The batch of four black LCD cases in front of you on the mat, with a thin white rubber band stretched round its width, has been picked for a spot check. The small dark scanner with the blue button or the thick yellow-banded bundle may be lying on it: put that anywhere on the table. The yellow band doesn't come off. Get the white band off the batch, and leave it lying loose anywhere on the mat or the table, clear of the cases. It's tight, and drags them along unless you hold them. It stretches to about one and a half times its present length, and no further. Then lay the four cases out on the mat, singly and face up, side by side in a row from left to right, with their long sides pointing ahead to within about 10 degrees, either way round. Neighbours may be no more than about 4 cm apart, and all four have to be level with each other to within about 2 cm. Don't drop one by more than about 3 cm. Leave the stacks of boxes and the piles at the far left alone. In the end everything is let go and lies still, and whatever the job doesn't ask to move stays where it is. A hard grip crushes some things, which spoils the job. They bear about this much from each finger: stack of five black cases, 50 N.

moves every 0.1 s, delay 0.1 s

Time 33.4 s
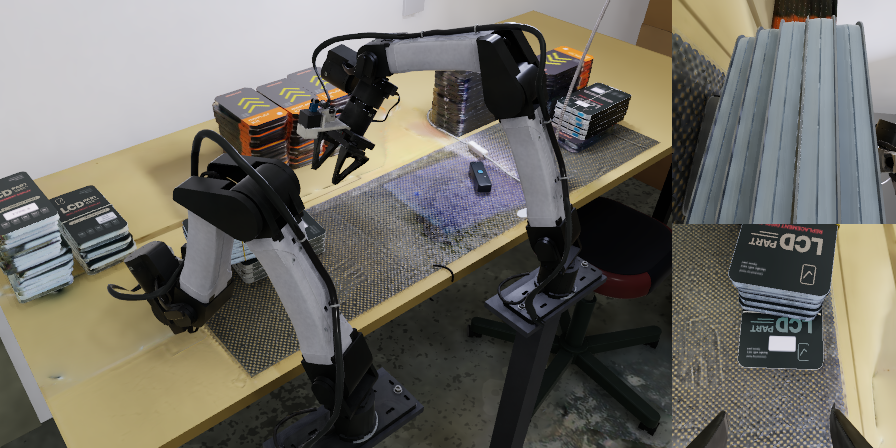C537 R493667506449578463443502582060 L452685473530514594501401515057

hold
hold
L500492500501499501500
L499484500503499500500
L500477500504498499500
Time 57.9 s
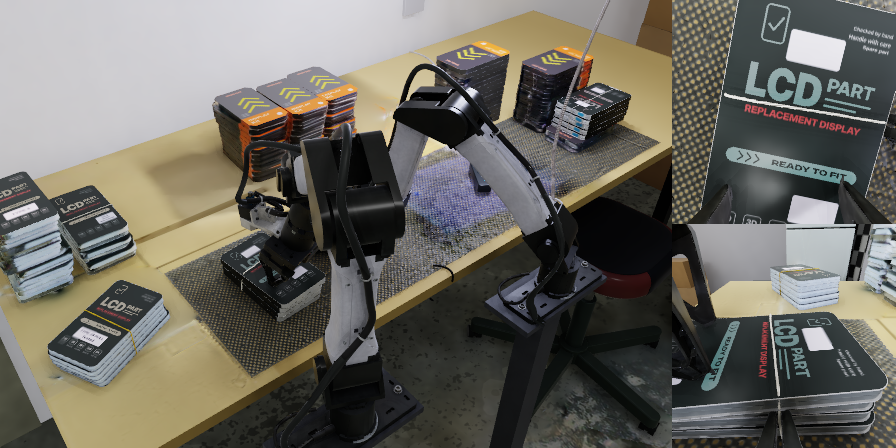C537 R475693481426510433433503575002 L477690462469593521552498586066

R500496493500497502499 L502514493495501498500
R501497494500496501499 L502514493495501498500
R502497494500496501499 L503514493495501498500
R502496494500496502499 L503513493495501498500
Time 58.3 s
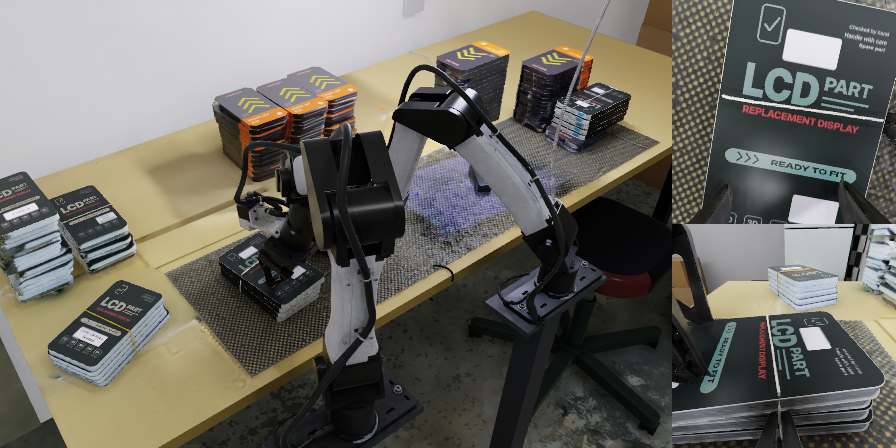C537 R474693481426510434434503575002 L476690462469593520551498586066

R503496494500496502499 L503513493495501498500
R503496494500496502499 L503514493495501498500
R503497494500497502499 L503513493495501498500
R503496494500497502499 L503513493495501498500
R503497494500497501499 L503513493495501497500
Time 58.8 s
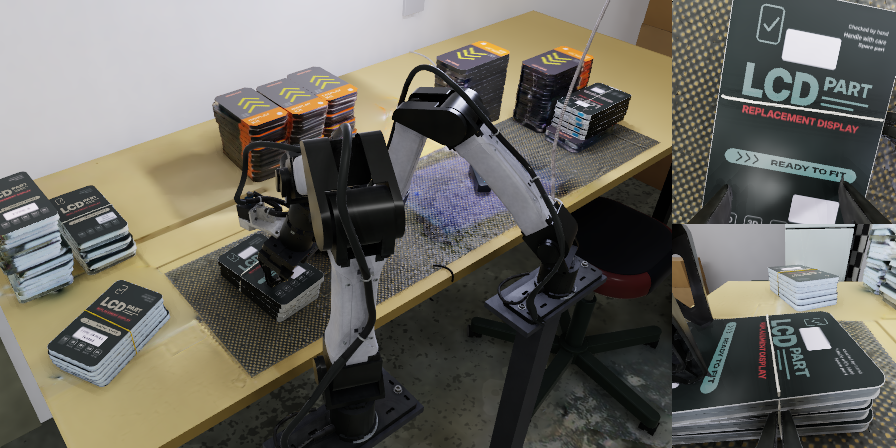C537 R474693481426510434434502575002 L476690462469593520551498586066

R503497495499497501499 L503514493495502497500
R503497495499497501499 L503513494495502497500
R503497495499497501499 L503503495495501497500
R504498495499497500499 L502492496495501497500
